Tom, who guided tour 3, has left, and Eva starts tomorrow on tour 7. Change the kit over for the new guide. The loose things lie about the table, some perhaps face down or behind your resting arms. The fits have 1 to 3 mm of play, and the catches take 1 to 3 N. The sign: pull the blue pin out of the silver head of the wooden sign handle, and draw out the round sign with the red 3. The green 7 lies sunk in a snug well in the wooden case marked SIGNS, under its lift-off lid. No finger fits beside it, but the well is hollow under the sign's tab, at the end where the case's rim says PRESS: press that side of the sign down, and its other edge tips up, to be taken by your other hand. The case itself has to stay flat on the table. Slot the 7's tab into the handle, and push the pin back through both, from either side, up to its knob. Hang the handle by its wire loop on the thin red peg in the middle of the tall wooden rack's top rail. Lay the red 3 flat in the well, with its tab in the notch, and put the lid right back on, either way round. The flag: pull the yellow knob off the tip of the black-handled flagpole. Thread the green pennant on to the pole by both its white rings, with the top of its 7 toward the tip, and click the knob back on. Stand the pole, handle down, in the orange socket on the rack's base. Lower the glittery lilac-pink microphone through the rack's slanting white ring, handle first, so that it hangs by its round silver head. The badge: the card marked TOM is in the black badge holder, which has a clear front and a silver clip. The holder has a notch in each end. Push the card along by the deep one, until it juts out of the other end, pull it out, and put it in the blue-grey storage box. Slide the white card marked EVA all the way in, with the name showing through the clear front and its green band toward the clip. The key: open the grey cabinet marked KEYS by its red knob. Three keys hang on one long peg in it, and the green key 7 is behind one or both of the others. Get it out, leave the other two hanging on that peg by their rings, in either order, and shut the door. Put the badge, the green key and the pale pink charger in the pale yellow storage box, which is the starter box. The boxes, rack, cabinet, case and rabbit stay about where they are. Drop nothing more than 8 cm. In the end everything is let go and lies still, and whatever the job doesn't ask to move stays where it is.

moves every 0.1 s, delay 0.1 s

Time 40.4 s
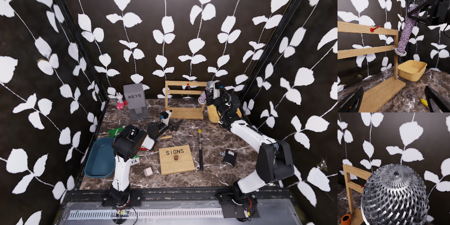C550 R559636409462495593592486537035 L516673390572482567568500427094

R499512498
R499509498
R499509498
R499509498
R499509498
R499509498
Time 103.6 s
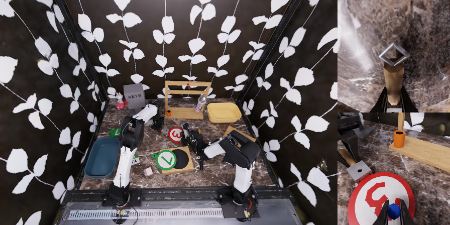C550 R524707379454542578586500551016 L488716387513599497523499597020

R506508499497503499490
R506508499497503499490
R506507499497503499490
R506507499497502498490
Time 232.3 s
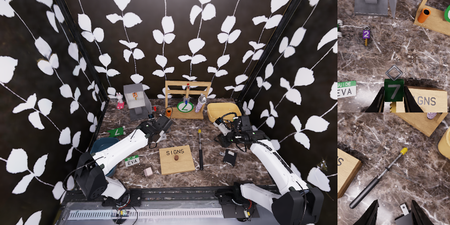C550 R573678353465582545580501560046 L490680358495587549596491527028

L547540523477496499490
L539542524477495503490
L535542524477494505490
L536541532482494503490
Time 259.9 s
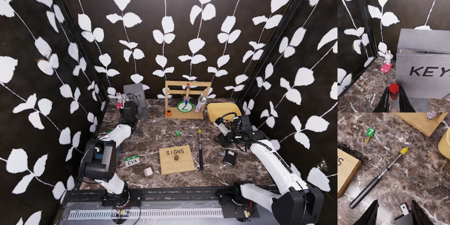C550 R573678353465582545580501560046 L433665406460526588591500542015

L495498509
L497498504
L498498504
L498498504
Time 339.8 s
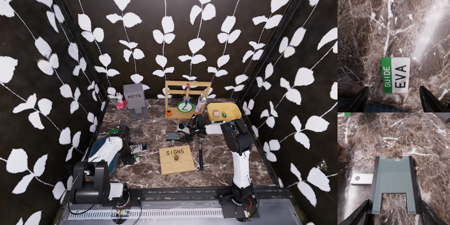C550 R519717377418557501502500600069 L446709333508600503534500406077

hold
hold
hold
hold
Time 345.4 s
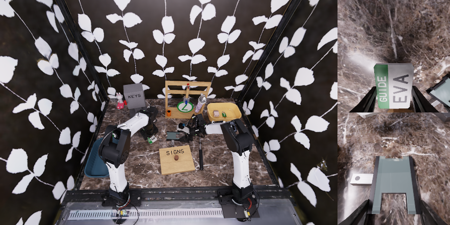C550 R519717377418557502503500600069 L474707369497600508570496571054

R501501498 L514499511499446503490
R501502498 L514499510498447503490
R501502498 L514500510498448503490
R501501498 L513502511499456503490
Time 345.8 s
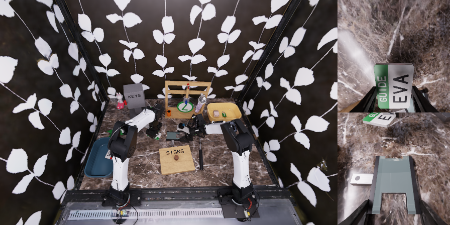C550 R519717377418557502503500600069 L481707375495600505528497596054

R501502498 L513505511499463503490
R501502498 L508514507498478503490
R501501498 L504522503498490503490
R501501498 L499524498497497504490
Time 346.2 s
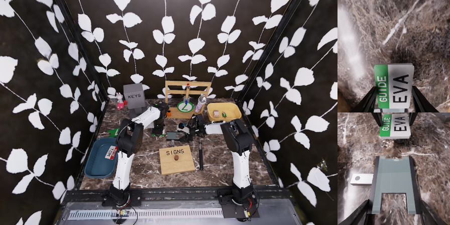C550 R519717377418557502503500600069 L485711378493600502503498600054

R501502498 L499522499498500503490
R501502498 L499515499
R501502498 L499509499
R501501498 L499505499
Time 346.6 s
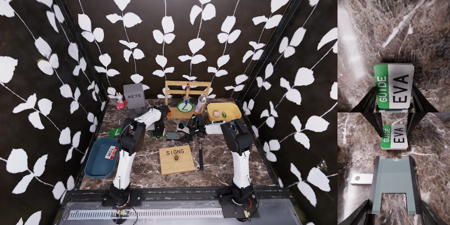C550 R519717377418557502503500600069 L485715378493600501503499600054

R501501498 L498504498
R501502498 L498504497
R501501498 L498504498
R501501498 L498503498
R501501498 L497502498
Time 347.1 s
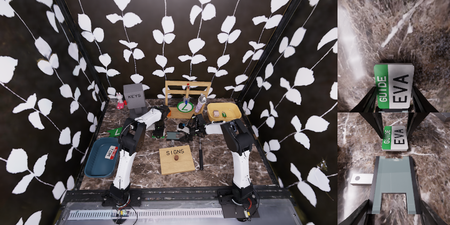C550 R519717377418557502503500600069 L485716378492600501503499600054

R501502498 L498500499
R501502498 L498499499
R501502498 L499499499
R501501498
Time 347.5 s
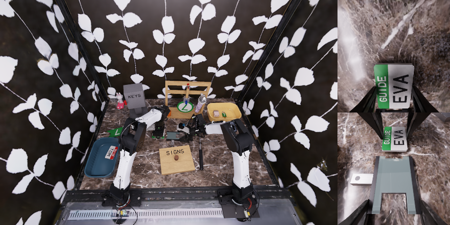C550 R519717377418557502503500600069 L485717378491600501503499600054

R501501498
R501501498
R501501498
R501502498 L500499500500500500521
R501502498 L500499500501500500521
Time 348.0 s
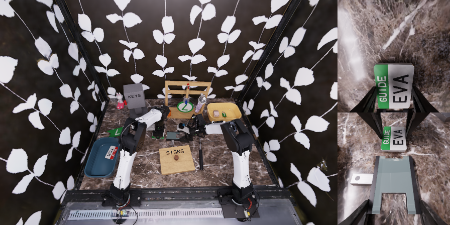C550 R519717377418557502503500600069 L485717378491600501503500600058

R501501498 L500499500501500500515
R501501498
R501501498
R501502498
R501501498
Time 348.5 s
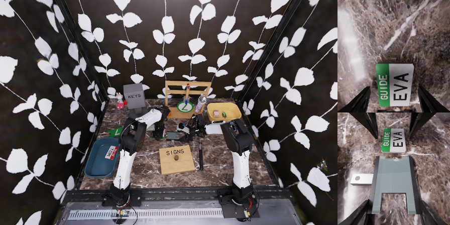C550 R519717377418557502503500600069 L484717377490600500503500600073

R501501498 L501498502
R501501498 L502498502
R501502498 L502498503
R501502498 L501498502
R501501498 L501498502
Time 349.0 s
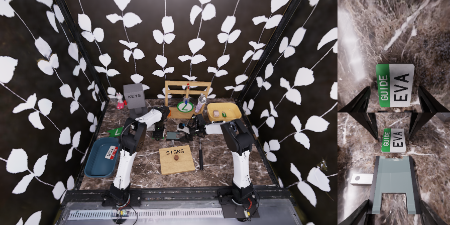C550 R519717377418557502503500600069 L484717378490600500503500600073

R501501498 L500498501
R501501498 L500498501
R501502498 L500498501
R501502498 L500498500
R501501498 L500498500
R501501498 L500498500
R501501498 L500498500
R501502498
R501502498
R501501498
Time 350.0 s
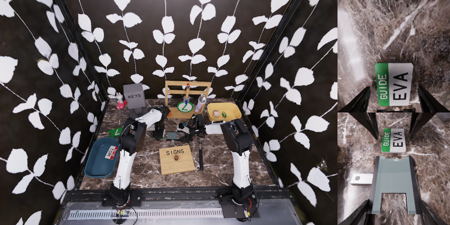C550 R519717377418557502503500600069 L485717378490600501503499600073

R501501498
R501501498
R501502498 L500491500
R501501498 L500481500
R501501498 L499473499499502499500
R501502498 L499467500499505498500
R501501498 L499469499498527495500
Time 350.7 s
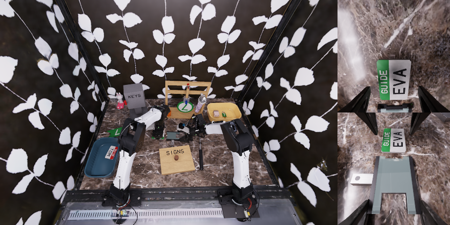C550 R519717377418557502503500600069 L485711378491600502504498600073

R501501498 L499474498496548492500
R501502498 L501479495495560488500
R501501498 L501482495494564484500
R501501498 L503484495496561482500
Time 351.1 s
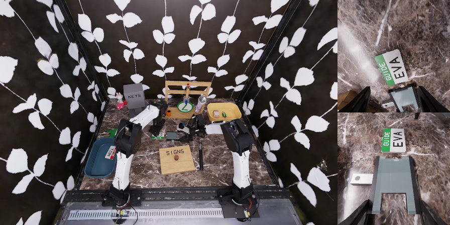C550 R519717377418557502503500600069 L484704378501600502548498588073

R501502498 L506485496498558481500
R501501498 L508484497502556480500
R501501498 L509483499505554479500
R501502498 L508483500509553478500
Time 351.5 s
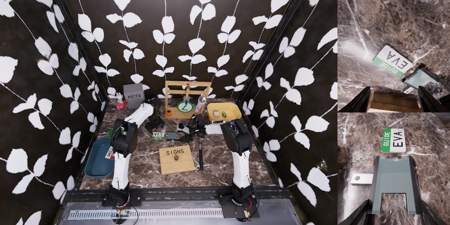C550 R519717377418557502503500600069 L483701376516599496584488553073

R501501498 L507484501512552478500
R501501498 L506487501515551478500
R501501498 L506490500516550477500
R501501498 L506492502519549476500
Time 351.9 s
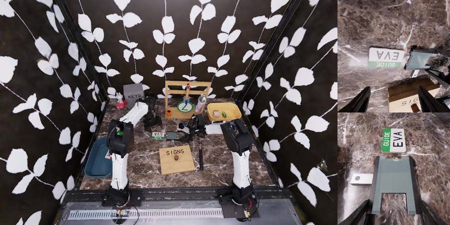C550 R519717377418557502503500600069 L483698375531595494595469508073

R501501498 L507493505522549475500
R501501498 L507494505524548475500
R501502498 L507493507527547475500
R501501498 L507494507529546476500
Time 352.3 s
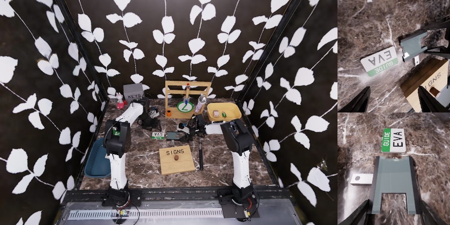C550 R519717377418557502503500600069 L481698375546588492581455462073

R501502498 L506494507530545476500
R501502498 L506496507532543476500
R501501498 L506498507534542476500
R501501498 L506502507536540476500
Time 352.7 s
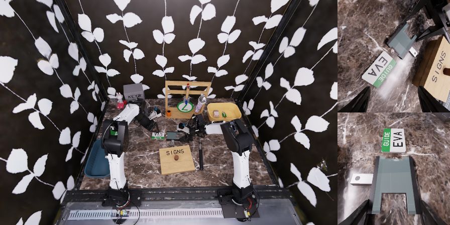C550 R519717377418557502503500600069 L480699376558581493549458424073

R501501498 L506502508539539475500
R501502498 L506503510540536475500
R501502498 L505504510540534475500
R501501498 L504508510534528478500
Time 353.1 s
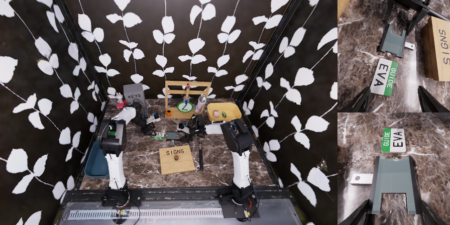C550 R519717377418557502503500600069 L479701376569572496513482402073

R501501498 L503513509528523481500
R501502498 L502521507516514485500
R501501498 L501527505507508489500
R501501498 L502529504501502491500
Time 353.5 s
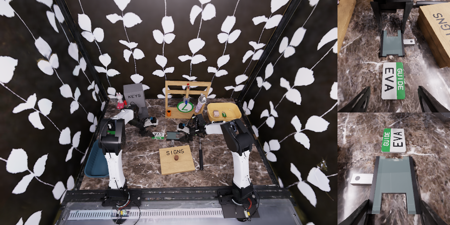C550 R519717377418557502503500600069 L478706378575566497495502400073

R501502498 L503528503498499493500
R501501498 L503520502497499493500
R501501498 L504513503497499493500
R501501498 L504507503498499493500
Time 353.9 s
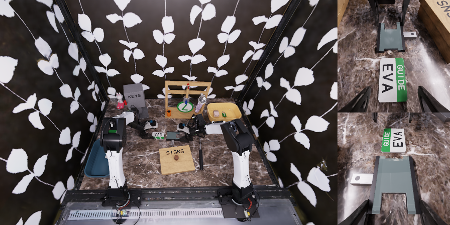C550 R519717377418557502503500600069 L478712378575566497494502400073

R501502498 L504505503498499493500
R501501498 L504504502498499493500
R501501498 L504504501497499493500
R501502498 L503504501498499494500
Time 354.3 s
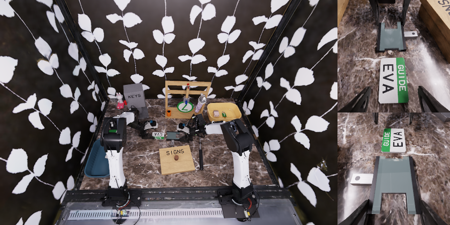C550 R519717377418557502503500600069 L479712378576564497494501400073

R501502498 L502502502499499496500
R501501498 L501499502
R501501498 L501498501
R501501498
